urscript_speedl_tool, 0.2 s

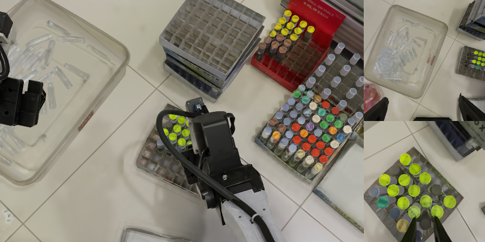R 36 882 256, -17 85 50, 95 1 32, 21. L -262 656 282, 10 89 45, 98 1 -22, 92. Camera 970, 0 94 34, 100 0 0

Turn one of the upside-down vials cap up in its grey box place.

speedl(in_tool([0.002, -0.002, 0.002, 0.00, 0.00, 0.00]), a=5) # right
rq_move(255) # right
speedl(in_tool([0.000, 0.000, 0.000, 0.00, 0.00, 0.00]), a=5) # left
rq_move(0) # left
